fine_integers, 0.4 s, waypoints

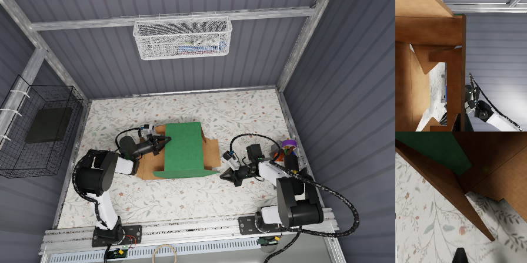R 203 -158 46, 6 82 -57, 76 -41 -50, 0. L 376 75 123, 33 -95 -1, 0 -2 100, 3. Camera -87 -37 962, 51 -2 -86, -7 -100 -1
20315,-15750,4629,-20415,-9135,-5456,0,37600,7549,12311,15701,2603,2629,251

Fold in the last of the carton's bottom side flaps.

24614,-12964,4833,-20357,-8897,-6179,0,37506,7551,11057,15883,2985,2223,0
